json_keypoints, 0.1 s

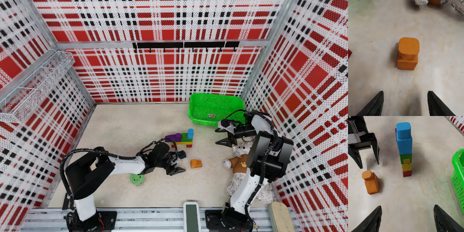R 353 -301 140, 14 82 -55, 98 -17 -1, 71. L 242 -106 33, 10 -80 -59, -99 -16 4, 58. Camera -52 -69 805, 64 0 -77, -1 -100 -1
{"right": {"points": [336.3, -399.4, 206.3, 308.3, -292.9, 140.4, 397.7, -308.6, 139.7]}, "left": {"points": [229.1, -10.2, 103.9, 203.2, -112.6, 35.1, 279.8, -100.2, 31.6]}}

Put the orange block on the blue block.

{"right": {"points": [336.3, -399.3, 206.3, 308.1, -292.7, 140.6, 398.0, -308.5, 139.9]}, "left": {"points": [234.2, -27.8, 113.7, 205.9, -133.9, 51.7, 282.9, -125.5, 50.7]}}
